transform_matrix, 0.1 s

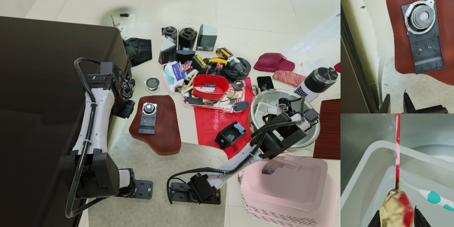R 388 -508 52, 63 17 -75, 4 -98 -19, 36. L 254 160 257, 18 -6 -98, -26 -97 1, 14. Camera -96 -40 917, 48 3 -88, 7 -100 0
right matrix: 0.772 0.040 0.635 0.388 -0.090 -0.981 0.171 -0.508 0.630 -0.189 -0.753 0.052; gripper: 0.036
left matrix: 0.948 -0.260 0.184 0.254 -0.254 -0.965 -0.057 0.160 0.193 0.007 -0.981 0.257; gripper: 0.014

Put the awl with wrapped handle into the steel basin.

right matrix: 0.772 0.040 0.634 0.388 -0.090 -0.981 0.171 -0.509 0.629 -0.189 -0.754 0.052; gripper: 0.033
left matrix: 0.948 -0.259 0.183 0.254 -0.253 -0.966 -0.058 0.160 0.191 0.008 -0.981 0.257; gripper: 0.013
